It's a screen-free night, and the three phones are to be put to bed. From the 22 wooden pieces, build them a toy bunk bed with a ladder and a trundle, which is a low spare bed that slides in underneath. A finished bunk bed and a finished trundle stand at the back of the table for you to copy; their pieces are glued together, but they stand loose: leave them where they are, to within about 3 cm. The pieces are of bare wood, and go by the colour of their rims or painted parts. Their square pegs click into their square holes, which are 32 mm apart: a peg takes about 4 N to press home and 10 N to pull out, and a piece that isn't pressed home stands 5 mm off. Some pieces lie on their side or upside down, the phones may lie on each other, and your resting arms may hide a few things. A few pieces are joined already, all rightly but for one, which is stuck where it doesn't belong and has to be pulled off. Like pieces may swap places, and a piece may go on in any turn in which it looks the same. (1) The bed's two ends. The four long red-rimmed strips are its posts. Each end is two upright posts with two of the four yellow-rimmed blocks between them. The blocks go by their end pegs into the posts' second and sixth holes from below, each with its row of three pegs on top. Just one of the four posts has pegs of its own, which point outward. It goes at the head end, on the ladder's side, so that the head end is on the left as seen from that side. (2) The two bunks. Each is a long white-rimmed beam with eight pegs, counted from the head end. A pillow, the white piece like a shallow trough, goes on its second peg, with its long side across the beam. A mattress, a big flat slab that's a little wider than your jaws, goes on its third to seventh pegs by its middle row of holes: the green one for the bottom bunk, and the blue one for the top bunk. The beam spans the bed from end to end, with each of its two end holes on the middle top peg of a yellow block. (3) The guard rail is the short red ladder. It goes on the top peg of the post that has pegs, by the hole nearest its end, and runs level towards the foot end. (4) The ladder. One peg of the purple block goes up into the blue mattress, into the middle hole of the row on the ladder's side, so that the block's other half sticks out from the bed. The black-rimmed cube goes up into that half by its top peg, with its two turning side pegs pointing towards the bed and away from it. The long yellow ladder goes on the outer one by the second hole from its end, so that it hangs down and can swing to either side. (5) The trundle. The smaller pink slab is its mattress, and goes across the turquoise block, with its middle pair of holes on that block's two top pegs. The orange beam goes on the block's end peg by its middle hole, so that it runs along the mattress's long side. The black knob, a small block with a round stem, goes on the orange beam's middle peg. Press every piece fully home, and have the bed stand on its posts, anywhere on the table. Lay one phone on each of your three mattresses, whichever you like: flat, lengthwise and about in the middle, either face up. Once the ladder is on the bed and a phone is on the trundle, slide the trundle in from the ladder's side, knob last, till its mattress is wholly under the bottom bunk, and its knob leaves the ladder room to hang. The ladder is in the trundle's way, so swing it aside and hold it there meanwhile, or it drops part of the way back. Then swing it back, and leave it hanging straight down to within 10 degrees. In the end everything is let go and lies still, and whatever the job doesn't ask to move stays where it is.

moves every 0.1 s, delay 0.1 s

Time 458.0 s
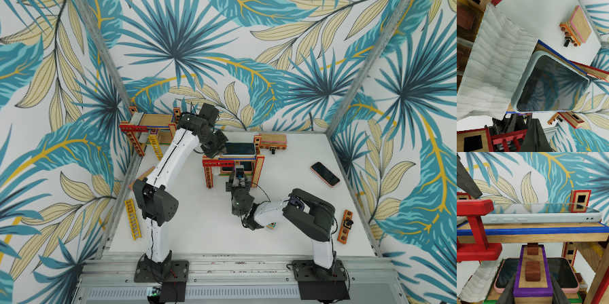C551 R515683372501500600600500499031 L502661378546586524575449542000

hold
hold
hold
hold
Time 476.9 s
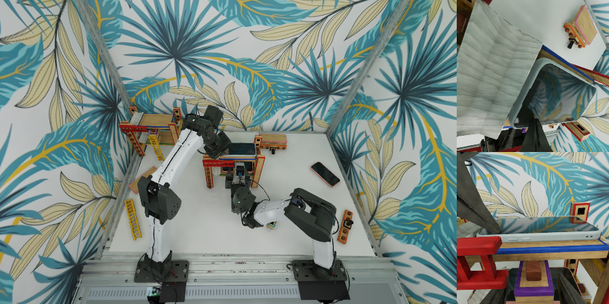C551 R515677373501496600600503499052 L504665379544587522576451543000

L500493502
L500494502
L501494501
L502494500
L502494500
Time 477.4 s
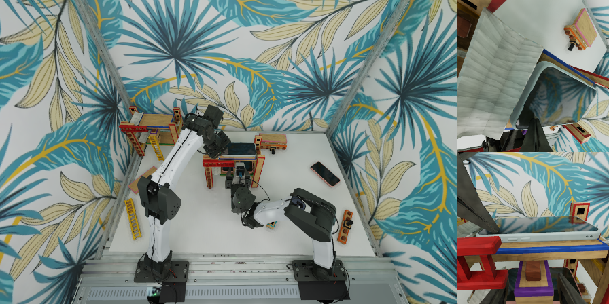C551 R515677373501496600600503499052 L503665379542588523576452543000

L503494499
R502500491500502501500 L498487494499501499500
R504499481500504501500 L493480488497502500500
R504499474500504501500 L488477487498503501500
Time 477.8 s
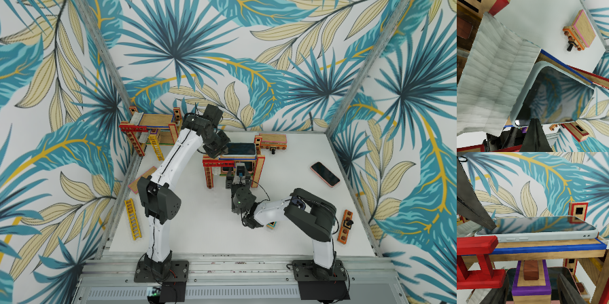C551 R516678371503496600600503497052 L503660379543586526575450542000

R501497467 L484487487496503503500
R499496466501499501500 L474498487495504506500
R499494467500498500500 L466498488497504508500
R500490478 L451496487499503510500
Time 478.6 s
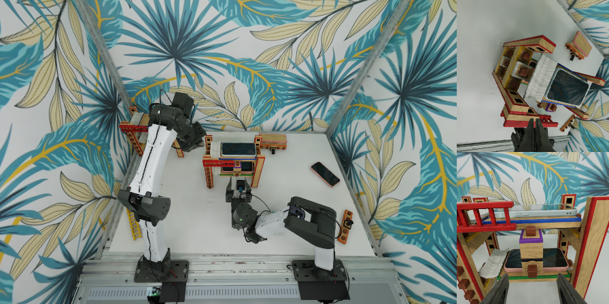C551 R515681359502497600600501498052 L473646374532588535581456539012

R500490497 L427532494495503517506
R499491497 L429545498490503517515
R499494498 L431548499489504516511
R499498499 L433546497490505514514
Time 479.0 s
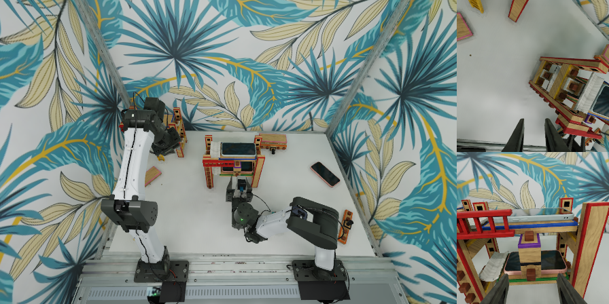C551 R516678358503496600600503497053 L448655372516594530586472543028

L434547495489505512508
L435549490488505511515
L436550487487506510511
L439554482485507508513
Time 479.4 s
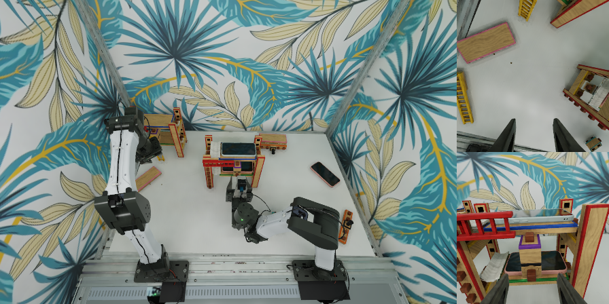C551 R516678358503496600600503497053 L425667369504598520588487545046

L440555479484507506508
L442558473483506503505
L444560468483506502500
L452559462483505499500
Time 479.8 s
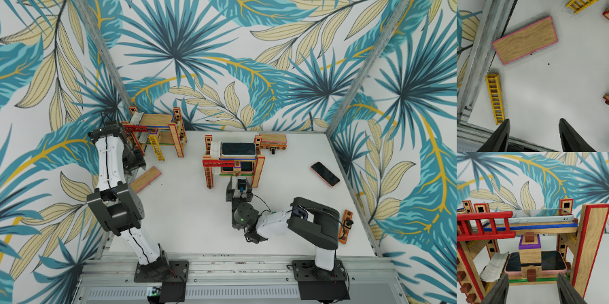C551 R516678358503496600600503497053 L405681361498600507589498545053

L459557459483504497500
L471552463486503496500
L480547467488502495500
L489540477491502496500
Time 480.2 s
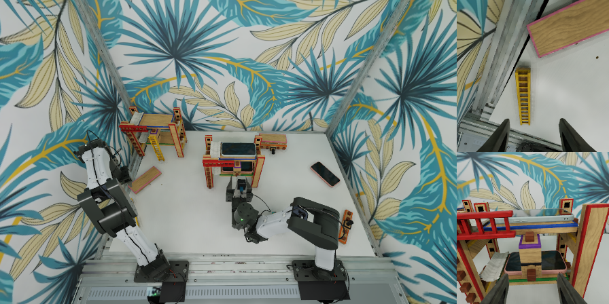C551 R515678358503497600600502497053 L392694349499600495589504545053

L492536484493502496500
L496536491495501497500
L497538494496500497500
L506541491494500495500
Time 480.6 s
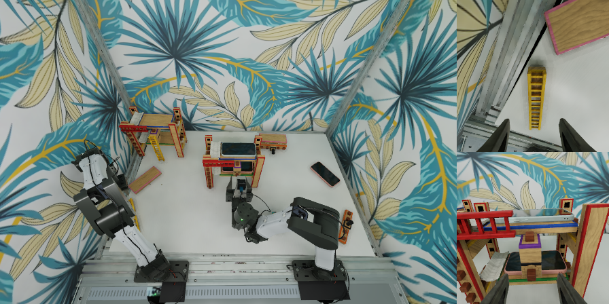C551 R515678358503497600600502497053 L388701346498600492589505545053

L513543487492501493500
L513535487492501493500
L511525490494501494500
L508517494496500496500
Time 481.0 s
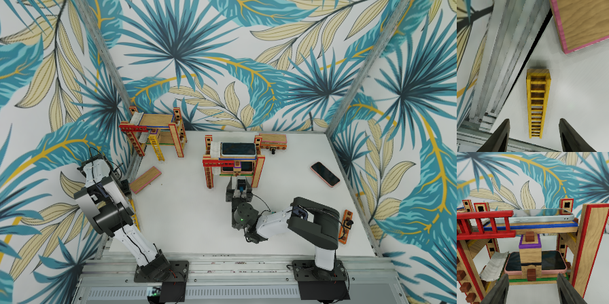C551 R515678358503497600600502497053 L389708344501599489590504544053

L508514494496500496500
L509514493495500495500
L509513492495500495500
L509512493495500495500
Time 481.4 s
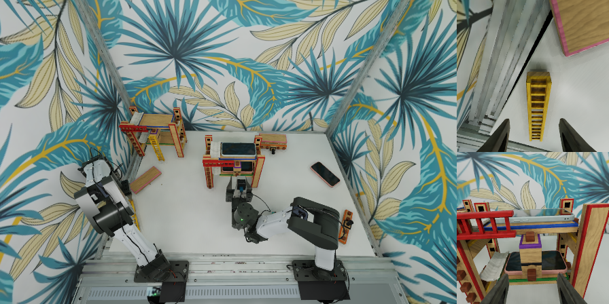C551 R515678358502497600600502498053 L389709344501599489590504544053

L508509494496500496500
L505504497498500498500
L504500498
L503499499
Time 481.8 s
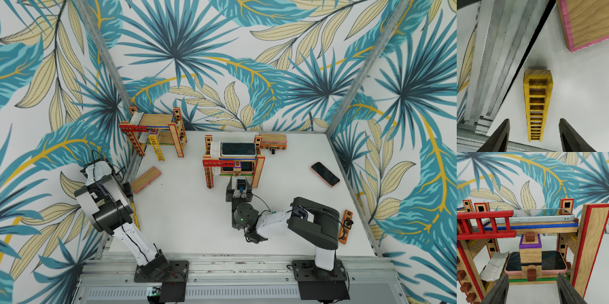C551 R515678358502497600600502498053 L390712343503599486590503544053

L502499499
hold
hold
hold
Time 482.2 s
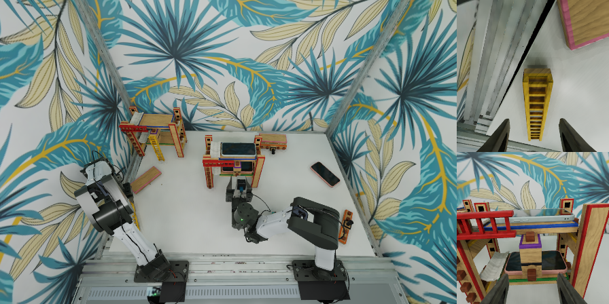C551 R515678358502497600600502498053 L391712342504599485590503544053

hold
L499507503502500501500
L498514505503500501500
L497512507504500502500
L496513508504500502500
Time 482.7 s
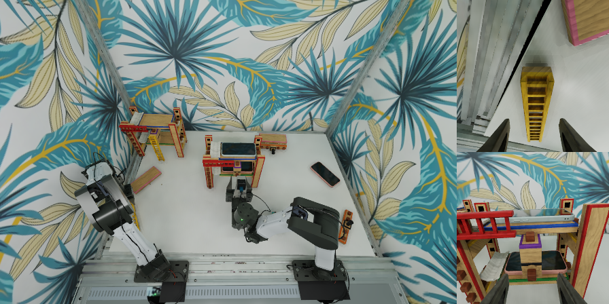C551 R515678358502497600600502498053 L392714341504599484590503544053

L496514508504500502500
L497515506503500501500
L499514505
L499512504502500500500
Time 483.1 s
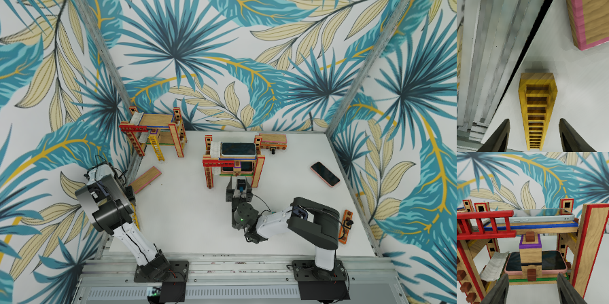C551 R515678358502497600600502498053 L392718341504599485590503544053

L500511503
L500510503501500499500
L501510502
L500509503
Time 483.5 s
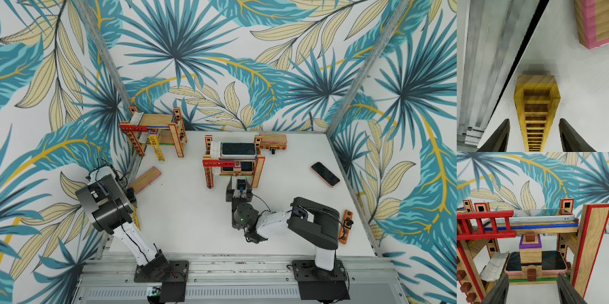C551 R515678358502497600600502498053 L392720340505599484590503544053

L500507503
L498505505
L498503506
L498503506
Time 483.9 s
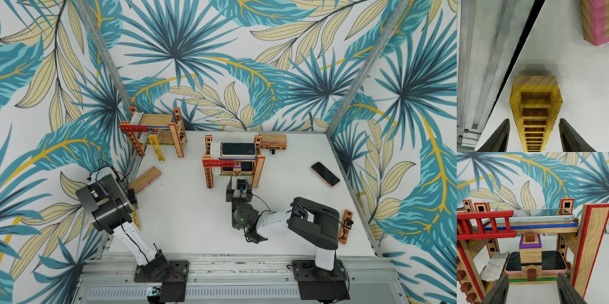C551 R515678358502497600600502498053 L393721340505599484590502544053

L498503506
L498503505
L498503505501500500460
L499502503501500500460
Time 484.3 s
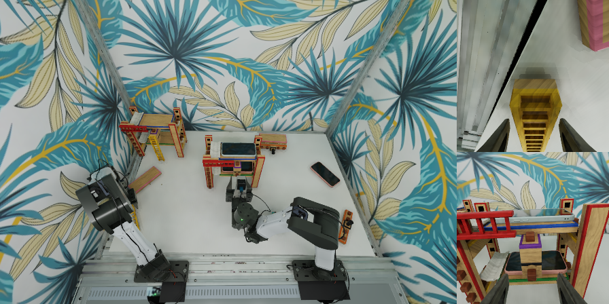C551 R515678358502497600600502498053 L393721340505599485590502544036

L499501502500500500464
L499500502500500500470
L499500502500500500470
L499500502500500500470
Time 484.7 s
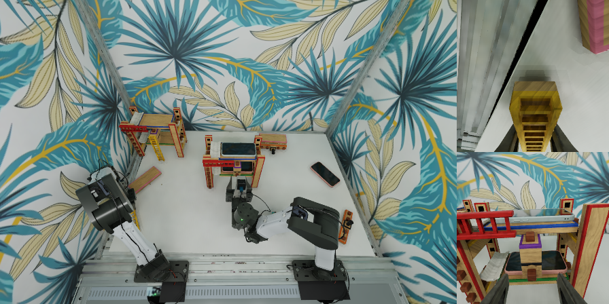C551 R515678358502497600600502498053 L393722340505599485590502544031

L499500502
L499500502
L499500502
L499500502
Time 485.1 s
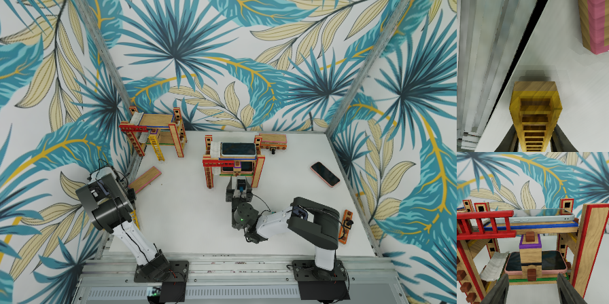C551 R515678358502497600600502498053 L393722340506599484590502544031

L499500502
L499500502
L499500502
L499500502
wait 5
R498494498498500498500 L500490498499500500490
R496488497496499496500 L502480494497500499490
R497469491496497499500 L501472494497500500490
R499454487497495503500 L502468490496500501490
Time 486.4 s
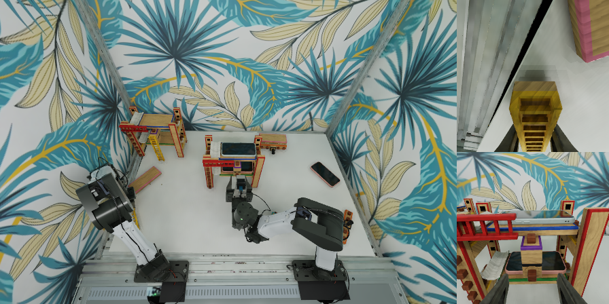C551 R515674357501498600600500499053 L391719343504599486590502544031

R495455491496492503500 L503465490495501506490
R490464498495490501500 L502461491495501511490
R477475511491486499500 L511451504498506519490
R469483519488484499500 L518444514500510525490
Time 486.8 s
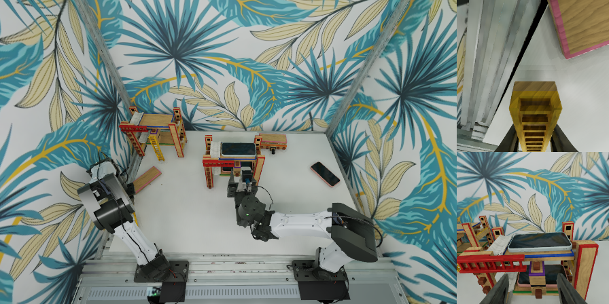C551 R513656354492499600599509508053 L393713345496599486591509541031

R465488531483482500495 L531438521504514530490
R469494539478482500494 L538436521508515532490
R477507543470483500489 L540434516512514532490
R482522543464484499492 L540435512516512532490
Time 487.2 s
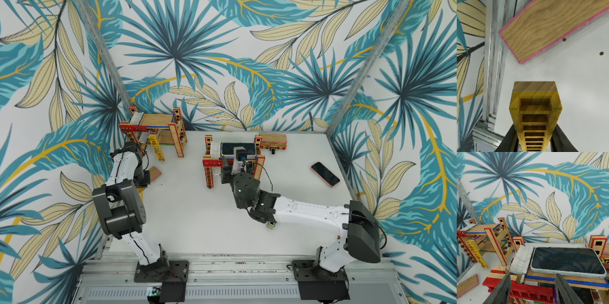C551 R505643366475511596596518522045 L409696358469595501593530522031

R493543538458488498485 L540437505520511530490
R503557532453490497489 L541439501523510528490
R514559521451494500483 L542437497528508524490
R521552513452497503489 L542434496533507520490
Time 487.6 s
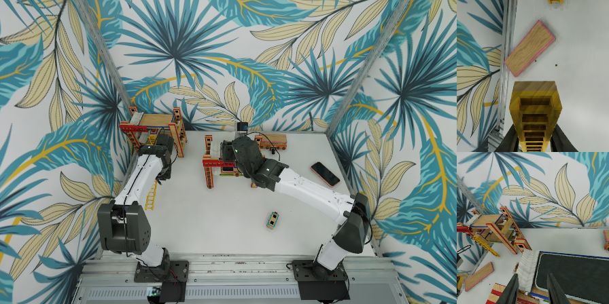C551 R506646379466542584593530523026 L430678363452582531588547513031

R526546501453501506482 L542435491536506515490
R527541494454503508488 L542436489538506510490
R528537487454506509487 L543440485540505504490
R529533484454508509494 L544442484542504498490
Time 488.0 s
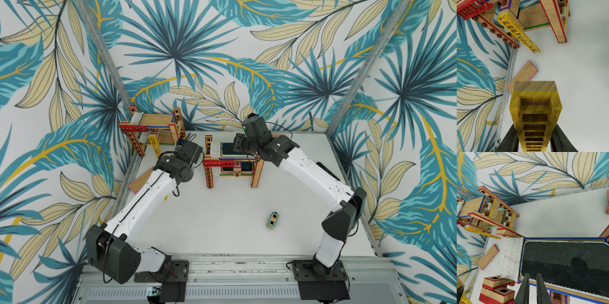C551 R515651381461567563588546505000 L452661360456562565587547514031

R529528482457510509500 L548450481540504491490
R529524482459511510500 L551456480537504486490
R525520485465511509500 L552468483532504482490
R521515490471511508500 L552478486528503480490
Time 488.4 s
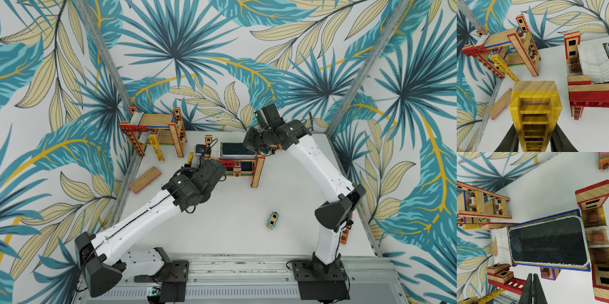C551 R524651378457580543581555479000 L476651354476542588595530511031

R514515494477509507500 L551493491523502478490
R510516497481507505500 L554503496519501478490
R505519503486506504500 L553522500515500480490
R501519511491506503500 L550533502512500482490
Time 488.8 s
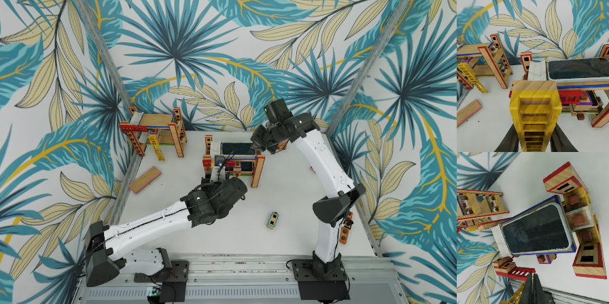C551 R528651376453582533574557465000 L498656350492532595599510505031

R497530509492504500500 L543541499509501485490
R493540506491502498500 L540541496507501487490
R495537505492501497500 L529534497506501490490
R498522507495501498500 L518529500505500493490
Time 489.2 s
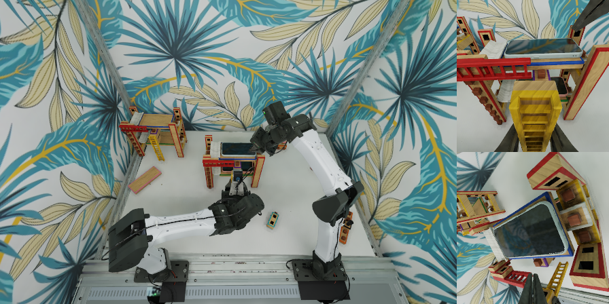C551 R527658376454584528573554458000 L514674348502530595600503497031

R498512508 L505518506505498494490
R498511507 L501511510504498495490
R498511507 L499505514504499496490
R498511507 L498503517504499497490
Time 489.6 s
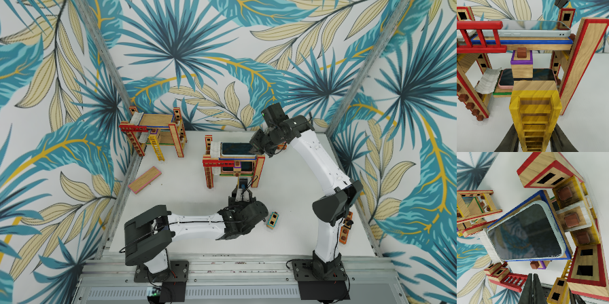C551 R527658377454584528573554458000 L519682349505528596600497496031

R499511506 L488509523503497501490
R500507504 L480515527501495504490
R501502503 L480511520501495505490
R501499502 L484505512501496504490
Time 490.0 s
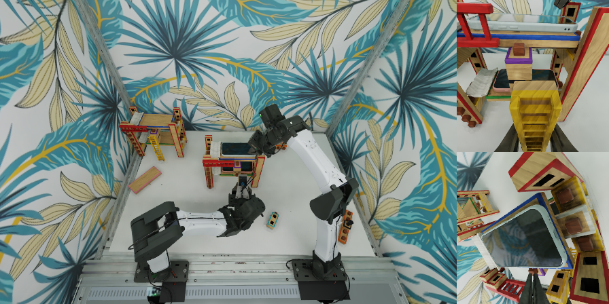C551 R527661378455585526574552457000 L517686355502528596600498498031

R501499501 L489498504502498502490
L490497503501498501490
L489498502501498502490
L489498502501497502490
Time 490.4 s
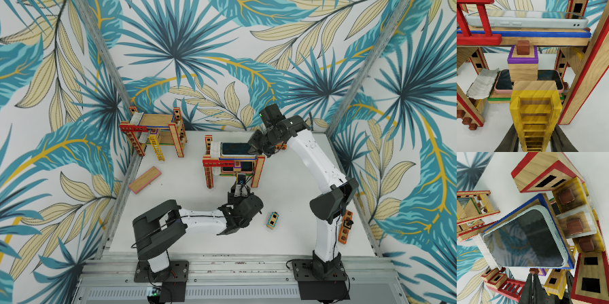C551 R526661378455585526574553457000 L517687356503527596600498498031

L490497502501498502490
L492495502
L493494502
L495493502
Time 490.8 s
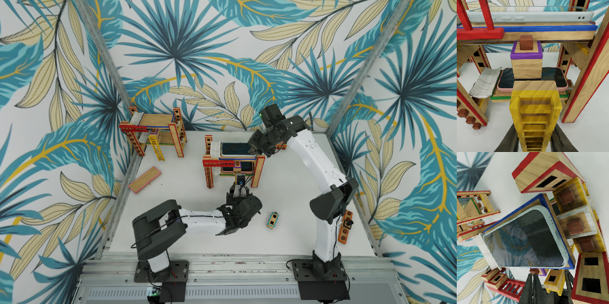C551 R526661378455585527574553457000 L515688356502528596600501498031

L497494501
L498496501
hold
hold
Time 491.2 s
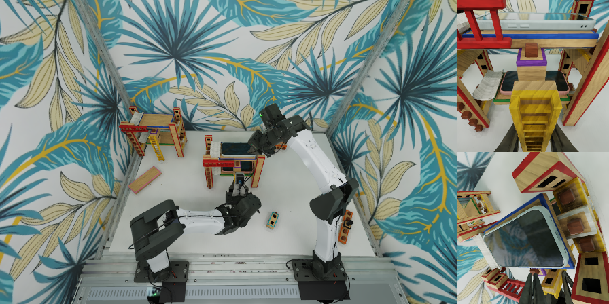C551 R526661378455585527573553457000 L515686356501527596600500499031

hold
hold
hold
hold
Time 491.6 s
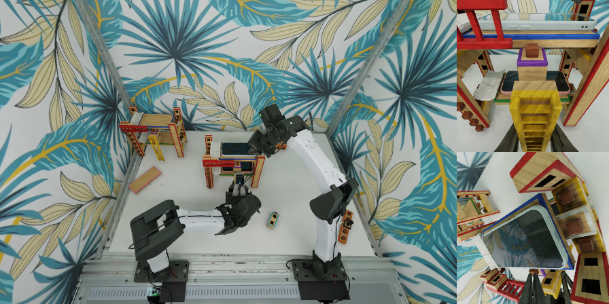C551 R526661378455585526574552457000 L515686356501526596600500499031

hold
R498501504502501501500 L500501505
R496503507503501501500 L499501511501499500490
R496506506502501501500 L500501510
R496504504501501501500 L503503506
R498502502 L506505502
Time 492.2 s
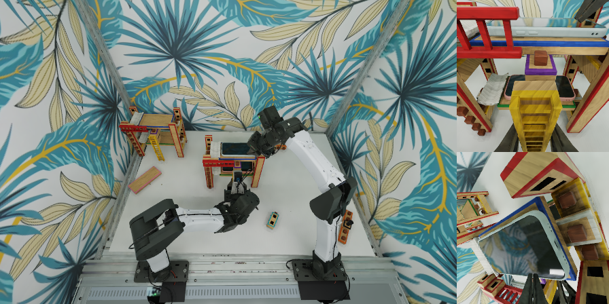C551 R526665379455585526573552456000 L513685359499525597600499502031

R500502500500500500500 L506506501
R501504499499500499500 L506507500
R502505498498500498500 L505507500
R503508497498500497500 L505507500
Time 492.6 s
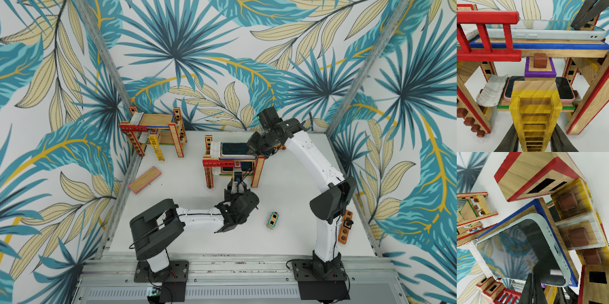C551 R525665380455585526573552456000 L513685359499525597600500502031

R504511496497500497500 L505504500
R504512496496500496500 L504502500
R504511496496500496500 L503500500
R504512496496500496500 L503499500
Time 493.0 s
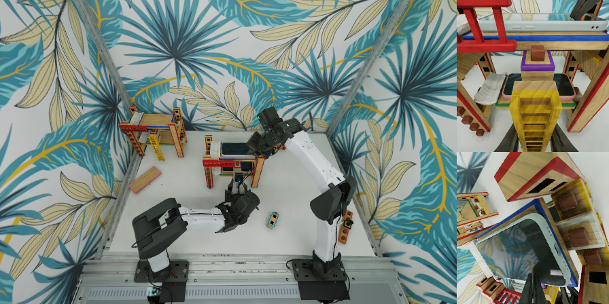C551 R525665380455585526573553456000 L514687359499526597600501501031

R504511496496500496500 L502499500
R504512496496500496500 L502498500
R504512496496500496500
R504511496496500496500
R503511497496500497500
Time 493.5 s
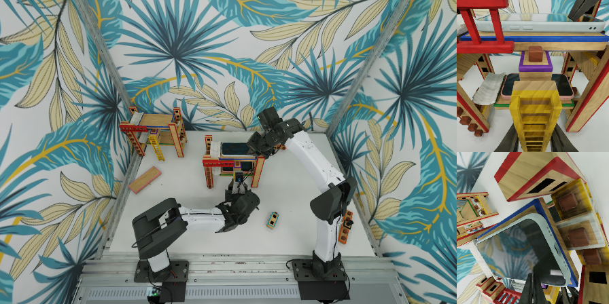C551 R525665380455585526573553456000 L514686359500525597600500500031

R503510497497500497500
R503510497497500497500
R503510497497500497500
R503510497497500497500
R503510498497500497500
R503510498497500497500
R503509498497500497500
R503509498497500497500
R503509497497500497500
R503509498497500497500
R503509498497500497500
R503509498497500497500 L500501499
R503509498497500497500 L501502499
R503509498497500497500 L501502499
R503509498497500497500
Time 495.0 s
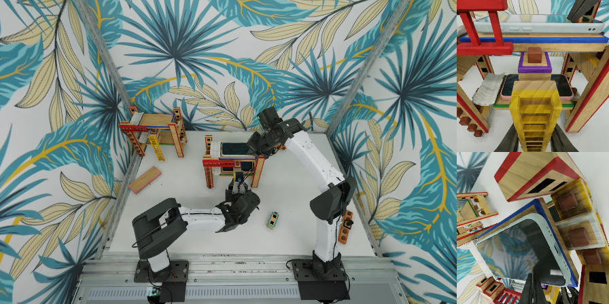C551 R525665380455585526573552456000 L514686359500526597600500500031

R503509498497500497500
R503509497497500497500
R503509497497500497500
R503509498497500497500
R503509498497500497500
R503509498497501497500
R503509498497501497500
R503509498497501497500
R503509498497500497500
R503509498497500497500
R503509498497501497500
R503509498498501497500 L499500501
R503509498498500497500 L499500502500499500490
R503509498497501497500 L499500503
R503509498497501497500 L499500504
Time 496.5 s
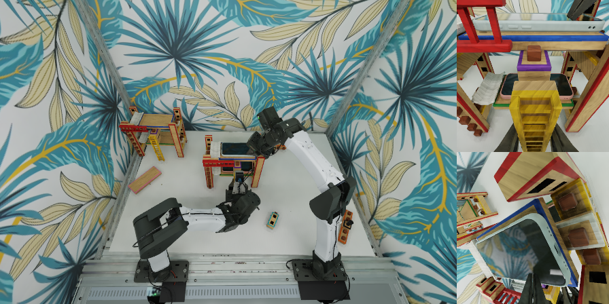C551 R525665380455585526573552456000 L515687359499525597600500501031

R503509498498501497500 L498500504
R503509498497501497500 L498501504
R503509498497501497500 L498500504
R503509498498501497500 L498501503
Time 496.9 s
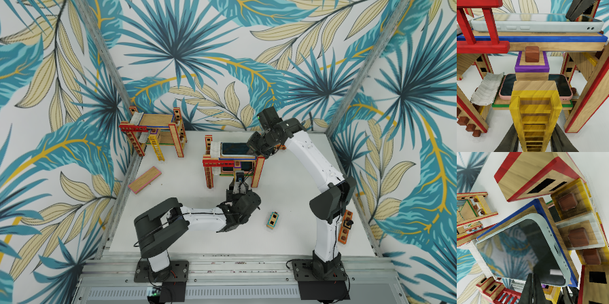C551 R525665380455585526573552456000 L515687360499525597600500501031

R503509498498501497500 L498500503
R503509498498501497500 L498500502
R503509498497501497500 L498500502
R503509498497501497500 L498500502
R503509498498501497500 L498500502
R503509498498501497500 L499500502
R503509498497501497500 L499500502
R503509498497501497500 L499500502
R503509498498501497500
R503509498498501497500
R503509498497501497500
R503509498497501497500
R503509498498501497500
R503509497498501497500
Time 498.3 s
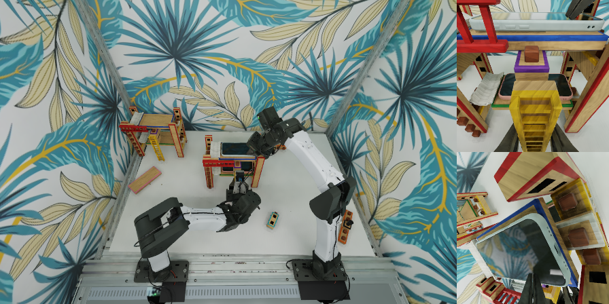C551 R525665380455585526573552456000 L515687360500526597600500500031

R503509498497501497500
R503509498498501497500 L498498502501498499490
R503509498497501497500 L496497503
R503509498497501497500 L495496503501497499490
R503509498497501497500 L495495502501497499490
R503509498498501497500 L494494503502497499490
R503509498497500497500 L493493503502496499490
R503509498497501497500 L492493503502496499490
R503509498497501497500 L491492503502496499490
R503509498497501497500 L492493505502496499490
R503509497497501497500 L493494506502497499490
R503509498497501497500 L496495505501498499490
R503509498497501497500 L498497504500499499490
R503509497497500497500 L499498503500500499490
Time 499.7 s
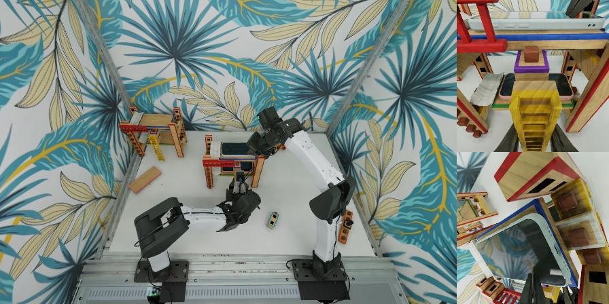C551 R525665380455585526573552456000 L515687360499526597600501500031

R503509497497500497500 L499498503
R503509498497501497500 L499498504
R503509498497501497500 L499498504
R503509497497500497500 L499498503
R503509497497501497500 L499498503
R503509497497501497500 L499498504
R503509497497501497500 L499498504
R503509497497501497500 L499498503
R503509498497501497500 L499498503
R503509498497501497500 L499498504
R503509497497501497500 L499498503
R503509498497501497500 L499498504
R503509497497501497500 L499498504
R503509497497501497500 L498497503501499499490
R503509497497501497500 L497496503501498499490
R503509497497500497500 L495495503501497498490
R503509497497501497500 L494494504502497498490
R503509497497501497500 L493494504502496498490
R503509497497500497500 L492493505502496498490
R503509497497501497500 L492491505502496498490
R503509497497501497500 L491491505502495498490
R503509498497501497500 L492492506502496498490
R503509498497501497500 L493493508502497498490
R503509498497501497500 L495495507501498499490
R503509497497500497500 L497497506500499499490
R503509497497500498500 L499498504
R503509497497500498500 L499498503
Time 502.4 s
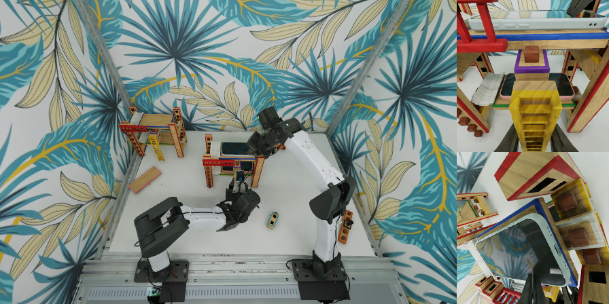C551 R526665380455585526573552456000 L515687360499526596600502500031

R503509497497500498500 L499498503
R503509497497500498500 L499498504
R503509497497500498500 L499498504
R503509496497500498500 L499498503
R503509497497500498500 L499498504
R503509496497500498500 L499498504
R503509497497500498500 L499498504
R503509497497500498500 L499498503
R503509497497500498500 L499498504
R503509496497500498500 L499498504
R503509496497500498500 L499498504
R503509497497500498500 L499498504
R503509497497500497500 L498497503
R503509497497500498500 L497496503501498498490
R503509497497500498500 L497495503501498498490
R503509497497500498500 L496494504502497498490
R503509497497500497500 L495492504502497498490
R503509496497500497500 L494491505502496498490
R503509496497500498500 L494490505503496497490
R503509497497500498500 L493489505503496497490
R503509497497500498500 L494490507502496497490
R503509496497500498500 L495492508502497498490
R503509497497500497500 L496494507501498499490
R503509496497500497500 L498496506500499499490
R503509496497500498500 L499498505500500499490
R503509496497500498500 L499497505
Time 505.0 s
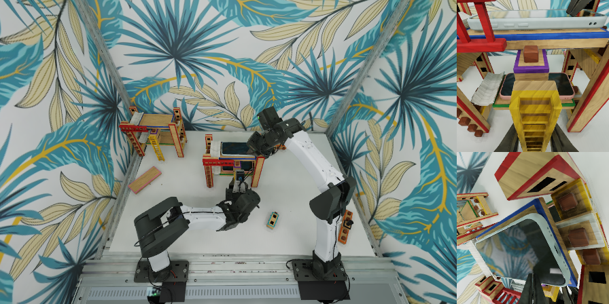C551 R525665380455585527573552456000 L515687361500527596600503499031

R503509496497500498500 L499497505
R503509496497500498500 L499497505
R503509496497500498500 L498497505
R503509496497500497500 L499497504
R503509496497500498500 L499497504
R503509496497500498500 L499497504
R503509496497500498500 L499497505
R503509496496500497500 L499497505
R503509496496500497500 L499497504
R503509496497500498500 L499497504
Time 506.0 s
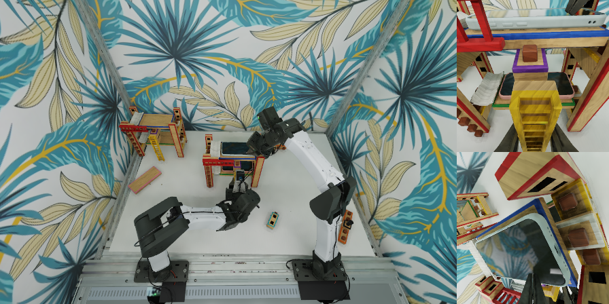C551 R525665380455585527573552456000 L515687361500527596600503499031

R503509496497500498500 L499497504
R503509496497500498500 L498497505
R503509496497500498500 L499497502
R503509496497500498500 L499498499
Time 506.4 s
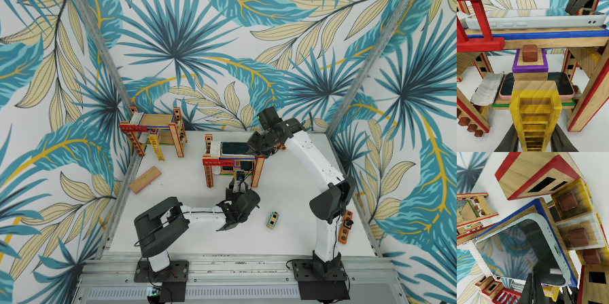C551 R525665380455585527573552456000 L515687361500527596600503499031

R503509496497500498500 L499499496500499499490
R503509496497500498500 L500500493
R503509496497500497500 L500500492
R503509496497500497500 L499500492
R503509496496500497500 L499500493
R503509496496500498500 L500499493
